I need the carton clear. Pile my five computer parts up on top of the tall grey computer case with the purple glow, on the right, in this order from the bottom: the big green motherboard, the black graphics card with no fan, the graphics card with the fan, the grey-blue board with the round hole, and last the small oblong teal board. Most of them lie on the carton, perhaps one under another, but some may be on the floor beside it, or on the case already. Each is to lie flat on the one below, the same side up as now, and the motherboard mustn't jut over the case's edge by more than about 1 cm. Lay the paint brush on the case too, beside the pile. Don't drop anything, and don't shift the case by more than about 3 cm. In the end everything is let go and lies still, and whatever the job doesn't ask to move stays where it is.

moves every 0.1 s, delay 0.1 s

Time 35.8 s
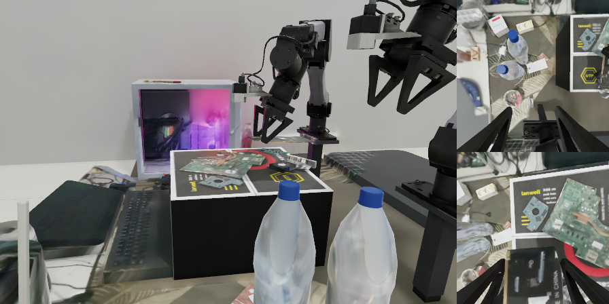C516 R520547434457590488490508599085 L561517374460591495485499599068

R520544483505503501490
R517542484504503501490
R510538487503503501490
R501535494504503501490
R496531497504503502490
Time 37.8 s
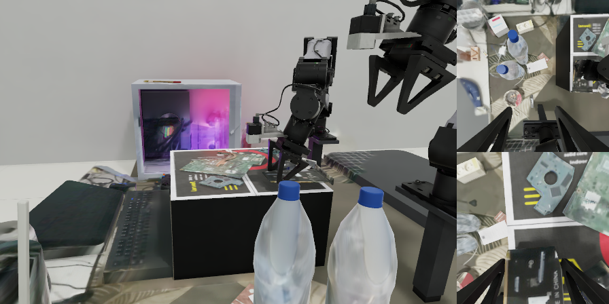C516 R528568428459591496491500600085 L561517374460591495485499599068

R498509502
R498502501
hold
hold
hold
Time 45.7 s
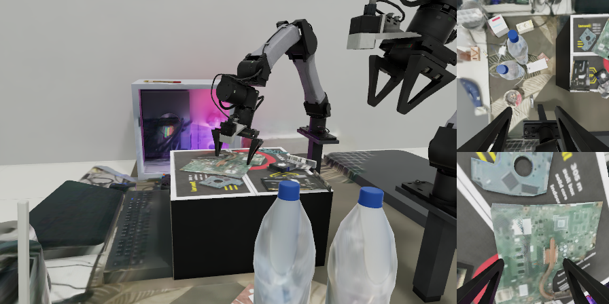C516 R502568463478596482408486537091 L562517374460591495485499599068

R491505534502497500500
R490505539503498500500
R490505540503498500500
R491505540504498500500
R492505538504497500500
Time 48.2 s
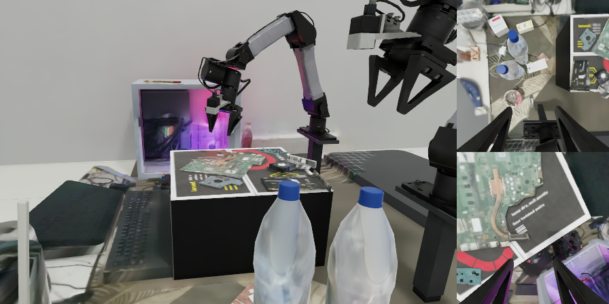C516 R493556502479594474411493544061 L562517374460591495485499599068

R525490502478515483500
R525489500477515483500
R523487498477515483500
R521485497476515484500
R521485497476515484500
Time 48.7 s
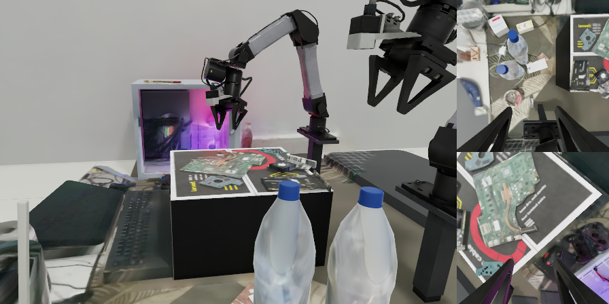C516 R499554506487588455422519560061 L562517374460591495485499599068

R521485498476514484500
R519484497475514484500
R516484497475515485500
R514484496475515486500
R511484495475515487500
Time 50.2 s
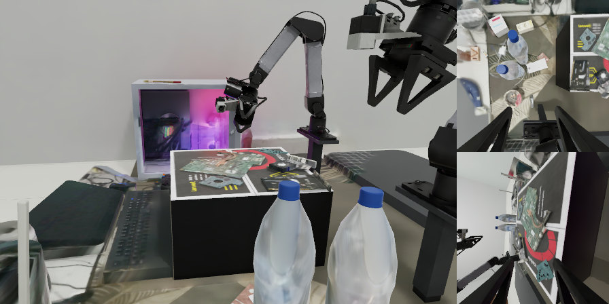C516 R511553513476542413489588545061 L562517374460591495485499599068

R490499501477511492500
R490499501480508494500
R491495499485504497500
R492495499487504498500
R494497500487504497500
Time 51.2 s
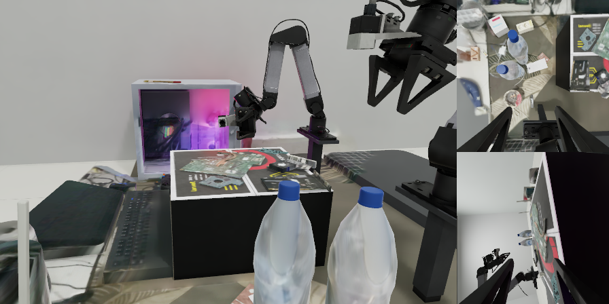C516 R508557515460520410510598517061 L562517374460591495485499599068

R500495498496498501500
R501498498497498500500
R502499498497498500500
R503501498498498499500
R502501498
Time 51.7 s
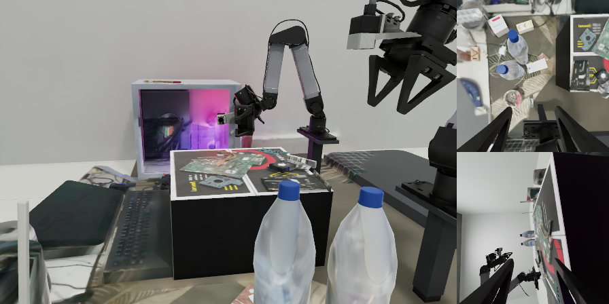C516 R507556515461517410509598515061 L562517374460591495485499599068

R502501499
hold
hold
hold
hold
R500489495506496504531
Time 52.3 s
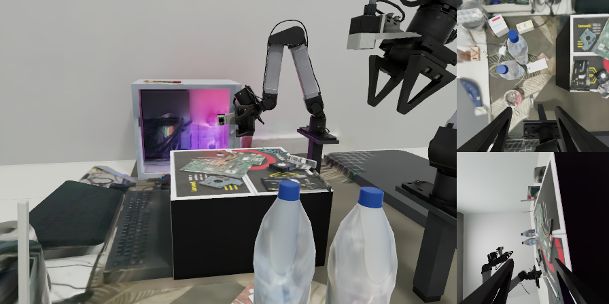C516 R508556515462517409509599514061 L562517374460591495485499599068

R501477490512491507531
R500464487517488511517
R501459484520486513500
R508472482522486509500
R513482481523486505500
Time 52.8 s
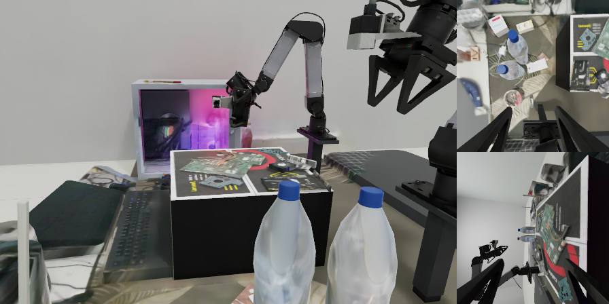C516 R504541511470524408489595529091 L562517374460591495485499599068

R514487479524486505500
R514485478524486507500
R513486475525486509500
R512487475525486511500
R510489473525486512500
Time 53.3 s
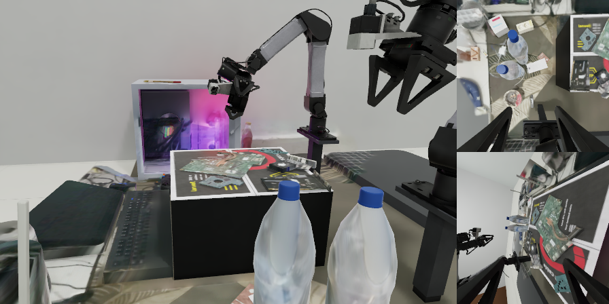C516 R506535500484545412473584548091 L562517374460591495485499599068

R508491473524487513500
R506494471524487513500
R505499470525487513500
R503505470525488512500
R502510471526488512500
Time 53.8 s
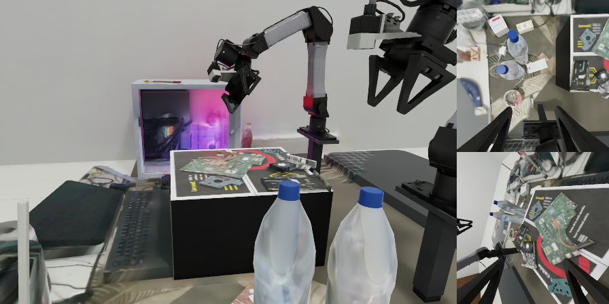C516 R508531484491562422449564557091 L562517374460591495485499599068

R502512473526488512500
R500512475526488513500
R500514477526488514500
R500516479526487514500
R500520481526487515500
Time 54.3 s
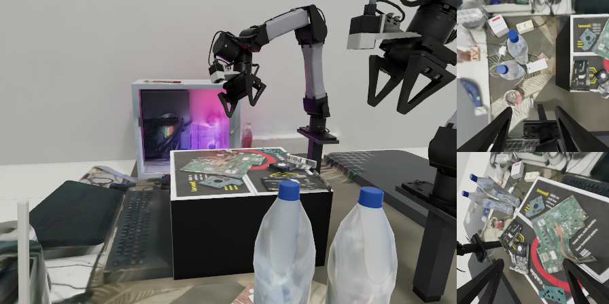C516 R508535469493579439431541560091 L562517374460591495485499599068

R499522483526487515500
R499525486526487515500
R498527488525486515500
R497529490525486516500
R497531491525486516500
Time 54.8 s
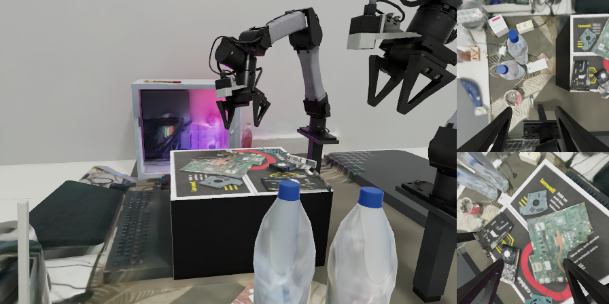C516 R508546459490590458416515553091 L562517374460591495485499599068

R497533490525485517500
R496533490525485517500
R495533495521488514500
R494529500517492511500
R493523504512495509500
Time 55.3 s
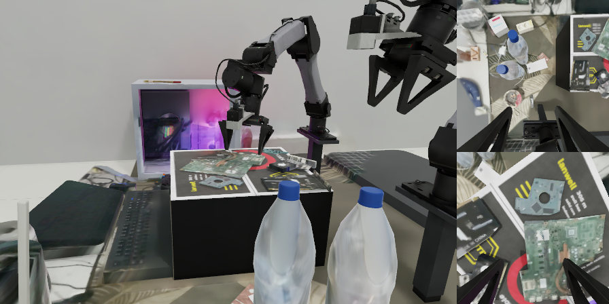C516 R510562453485596477408495539091 L562517374460591495485499599068

R491511503508497509500
R493509501505497508500
R496511502505498506500
R498515503506498505500
R499516504506498504500
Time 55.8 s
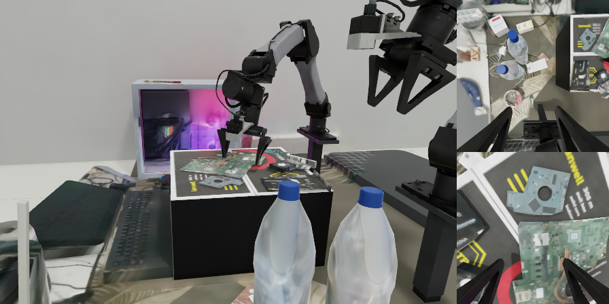C516 R508566453481596479408490537091 L562517374460591495485499599068

R500515504506498504500
R500514504505498504500
R500510503505498504500
R500510503505498504500
R499511503505498504500
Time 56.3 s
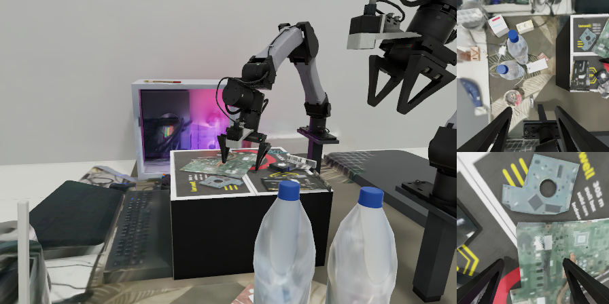C516 R508569453481596479408490537091 L562517374460591495485499599068

R500510504505498504500
R500509504506498504500
R500506504506498504500
R500505504506498504500
R500505504505499504500
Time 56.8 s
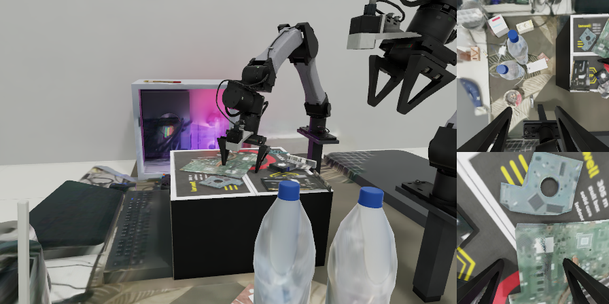C516 R508571453481596479408489537091 L562517374460591495485499599068

R500505504505499504500
R500505504505499504500
R500505504506499504500
R500505504506499504500
R496502503505499503500
R492500502505499503500
R485500506505499503500
R480500512505499503500
R478501522506499502500
R477501531506500502500
R476501535505500502500
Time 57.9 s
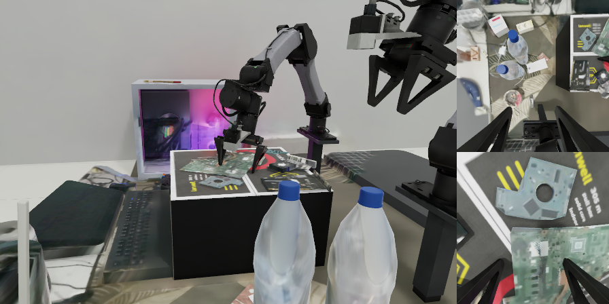C516 R503570454479596479407488535091 L562517374460591495485499599068

R480501534505500501500
R484501533506500502500
R485501532508501503500
R484500534509501503500
R484500535509502504500
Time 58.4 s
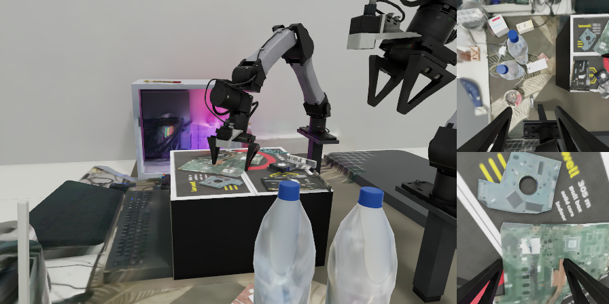C516 R501571456482595475406491534092 L562517374460591495485499599068

R484500536509502504500
R484500537510502504500
R484500536510502504500
R484500537510502504500
R485500535510502504500
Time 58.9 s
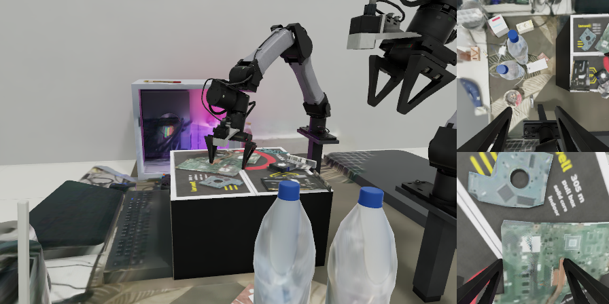C516 R498571459482595473406492533092 L562517374460591495485499599068

R487500533511502504500
R488500531511503504500
R489500529511503504500
R490500529510503503500
R490500529510503503500
R490500529511503503500
R490500529511503504500
R489500529510503504500
R489500529510503503500
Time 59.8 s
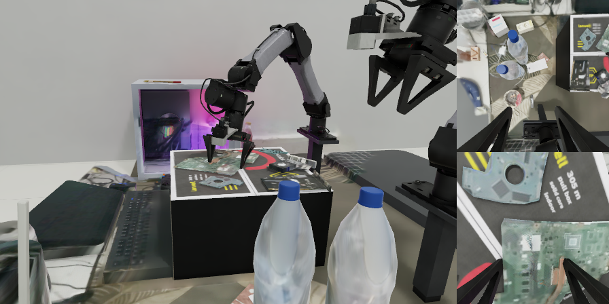C516 R498571461482595474406491533092 L562517374460591495485499599068

R490500527510503503500
R492500524510503503500
R494500522509502503500
R494500521509502503500
R495501518508502502500
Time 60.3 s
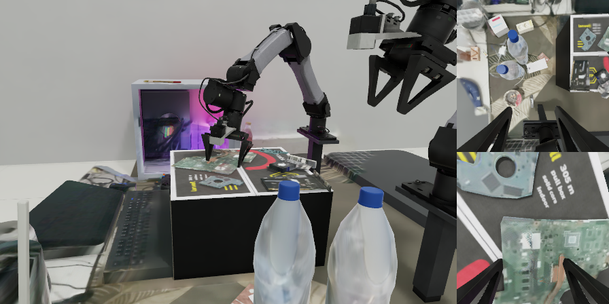C516 R496570463480595476406489533092 L562517374460591495485499599068

R497501515507502502500
R499501511505502501500
R500501510504501500500
R500502509504501500500
R500502508504501500500
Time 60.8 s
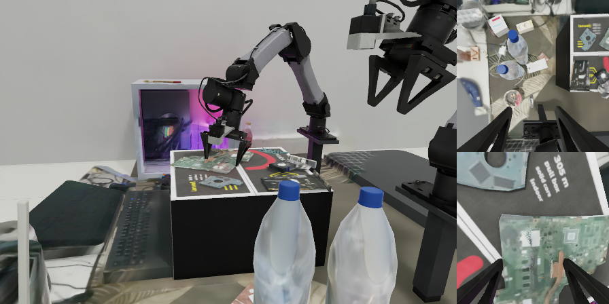C516 R495570465479595479407486534092 L562517374460591495485499599068

R501502507503501500500
R501502507503501500500
R501502507503501500500
R499502518503501500500
R498502529503501500500
R496502537503501500500
R495502537
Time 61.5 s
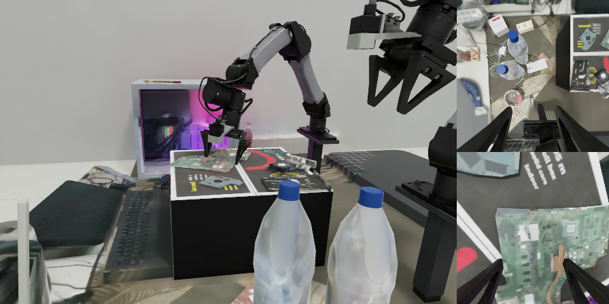C516 R494570473479596482407486535092 L562517374460591495485499599068

R495501534
R496501531
R496501530
R495501529
R496501517499497501500
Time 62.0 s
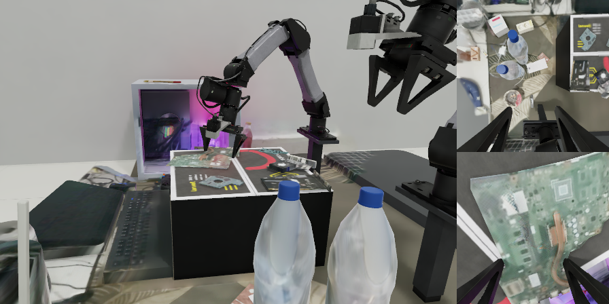C516 R492570488478596483408486536092 L562517374460591495485499599068

R497501516
R498501514499497501500
R499501516
R499501512
R500501509
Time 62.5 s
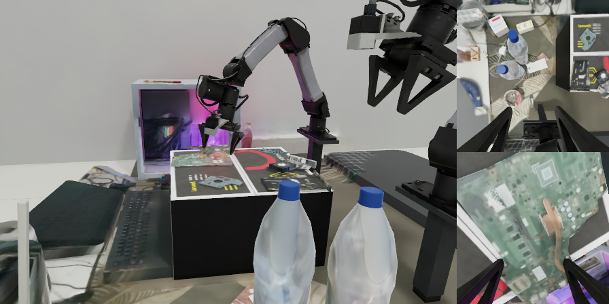C516 R490570495478596482408485536092 L562517374460591495485499599068

R500501507
R500501508
R500501510
R500501509
R501501508
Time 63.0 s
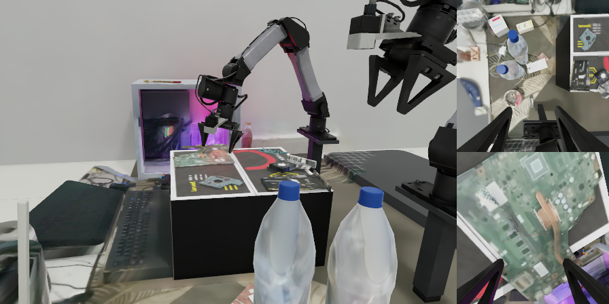C516 R490570499478596482408485535092 L562517374460591495485499599068

R501501507
R501501504
R501501501
R502501499
R502501499
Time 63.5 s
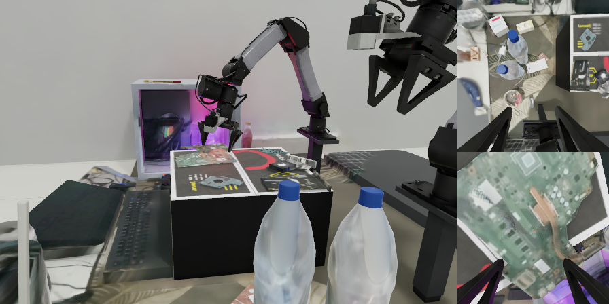C516 R490570501478596482408485535092 L562517374460591495485499599068

R501501499
R501501499
R502501499
R502501499
R507497494
R512492488
R512482489
R510473488
R508464487
R505455484496499500500
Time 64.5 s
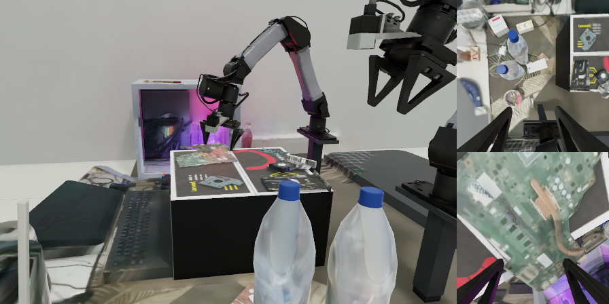C516 R492569504480597488408485535092 L562517374460591495485499599068

R504456482488503499468
R507460482481508496468
R512467484476512492483
R515471484471514490500
R517474483469515488500
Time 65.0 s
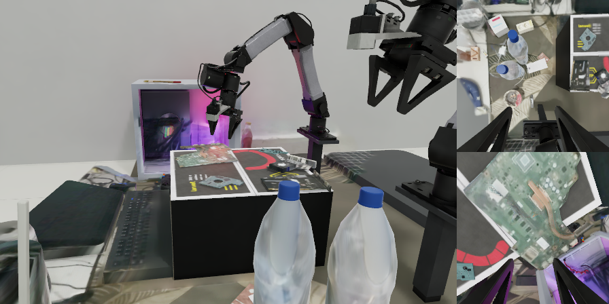C516 R493560507482597482411492545061 L562517374460591495485499599068

R520474480468515487500
R518473477468514488500
R518471477467514488500
R517470478467515488500
R516469478467515489500
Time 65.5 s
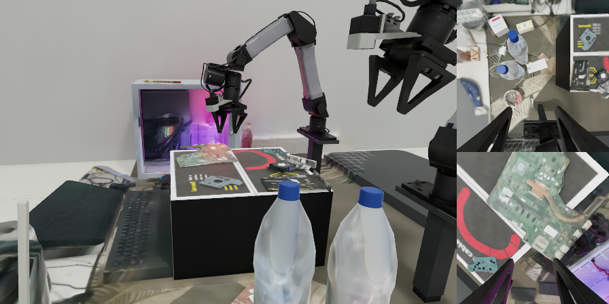C516 R500558511490592462424517562061 L562517374460591495485499599068

R514468478466515489500
R512467477466514490500
R508467478466514491500
R506467478466514492500
R503467479466514493500
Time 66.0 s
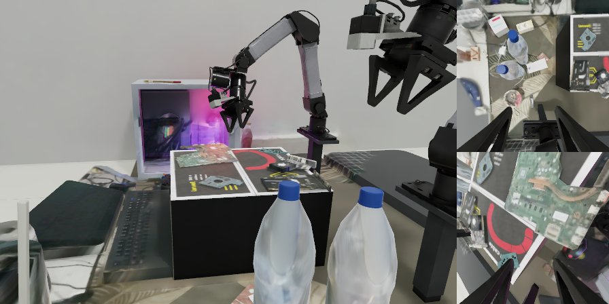C516 R507556513494582443444545570061 L562517374460591495485499599068

R501467480466514493500
R499467481466514494500
R498468482466514494500
R496468483466514495500
R494469484466514495500
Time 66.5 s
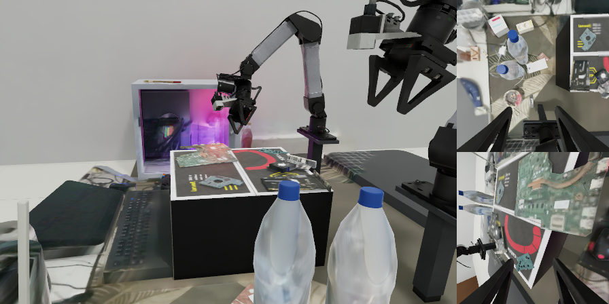C516 R511556515489567426469568566061 L562517374460591495485499599068

R491471485466514496500
R489472486466513496500
R486474488466513497500
R484475489467512497500
R484478490468511497500
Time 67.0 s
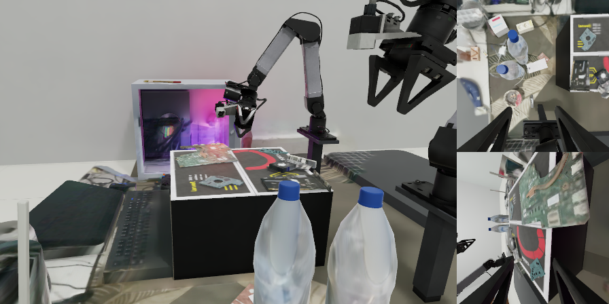C516 R511558516476549416495586551061 L562517374460591495485499599068

R485480490470508498500
R487480490473506500500
R488476489478501503500
R489474490480499504500
R490475491480499504500
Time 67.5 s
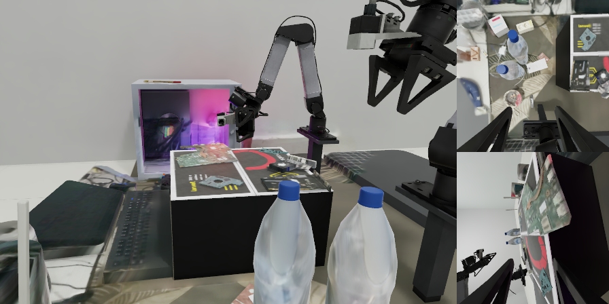C516 R507561516464535414509594534061 L562517374460591495485499599068

R495481492480500502500
R498483491480499501500
R497478490484496505500
R497473490488493508500
R499472489490491509500
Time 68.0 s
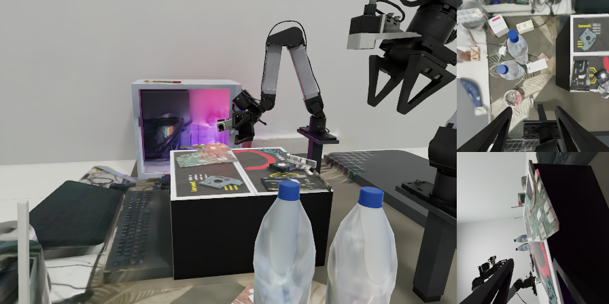C516 R505562517456526414517596521061 L562517374460591495485499599068

R502476489492491508500
R504478488492490507500
R505480488493490506500
R506482489493490506500
R505485491495492505500
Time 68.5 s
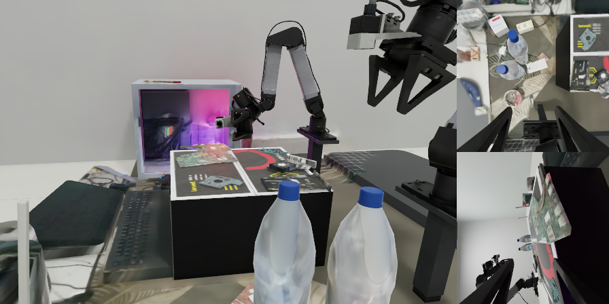C516 R505559517457522412514598517061 L562517374460591495485499599068

R503489493496494504500
R502493495497495503500
R501496496499497502500
R501499497
R501502498
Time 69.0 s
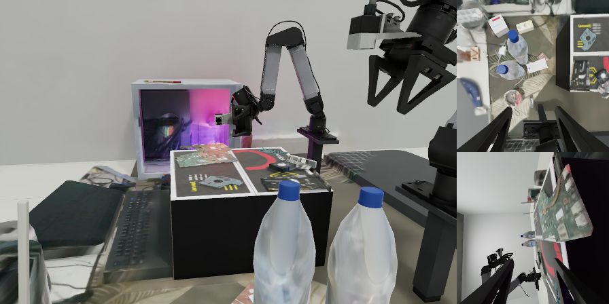C516 R505556515461516410509599514061 L562517374460591495485499599068

R501502499
R500502500
R500502500
R500502501
R500502501
R500502501
R500502501
hold
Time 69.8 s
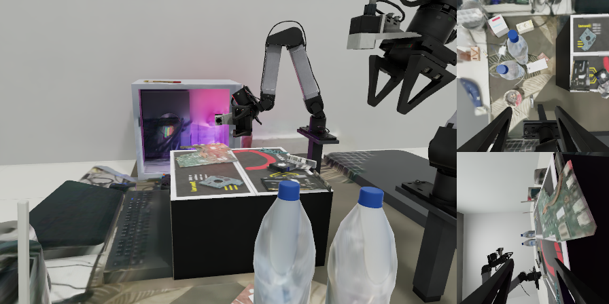C516 R505556515461516409509599514061 L562517374460591495485499599068

hold
hold
hold
hold
R497512501
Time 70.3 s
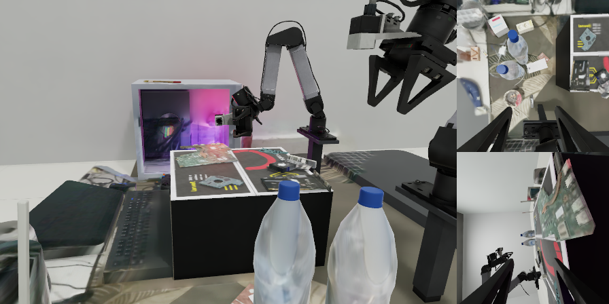C516 R506556515461517409509599514061 L562517374460591495485499599068

R494524501
R494532502
R494531501
R494525501501500506500
R494524501501500508500
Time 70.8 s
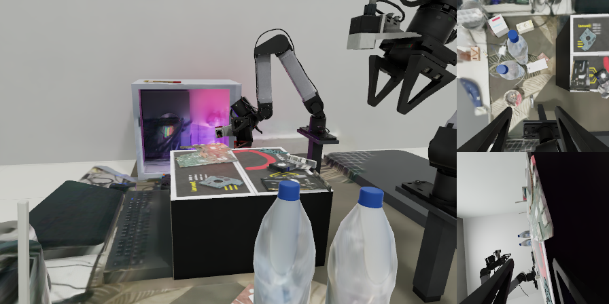C516 R506569515462519409516598514061 L562517374460591495485499599068

R485513500501500508500
R476504498501500507500
R469495496501500507500
R468496494500500504500
R471502494
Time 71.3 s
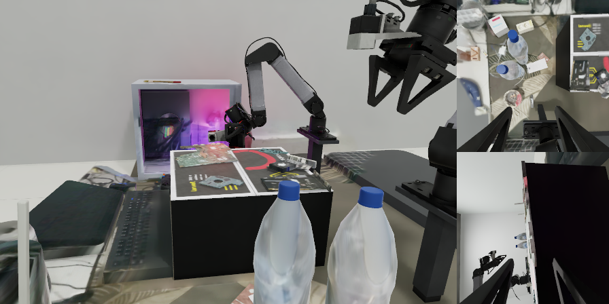C516 R496572514462516409506599515061 L562517374460591495485499599068

R472505494499502497500
R482506496499502495500
R492506498499502494500
R500502499499502494460
R501497499499502494460
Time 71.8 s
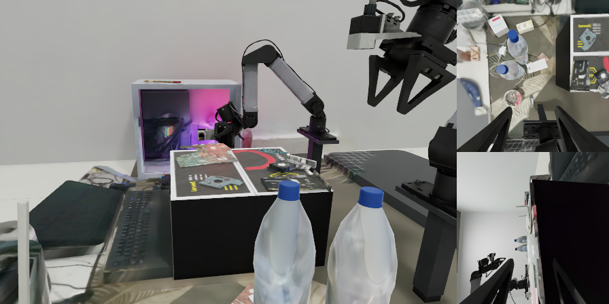C516 R489571513462516409505599515042 L562517374460591495485499599068

R501491499498501495460
R501486499498501496479
R501480499497501498489
R502485499496502496491
R504494500497502494493
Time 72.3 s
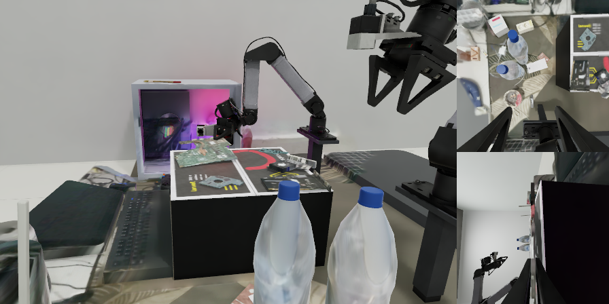C516 R489567513462514409505599513008 L562517374460591495485499599068

R503494500498502496493
R505476500498503498493
R508458501498505499493
R512440506497510500493
R512430510497513503493
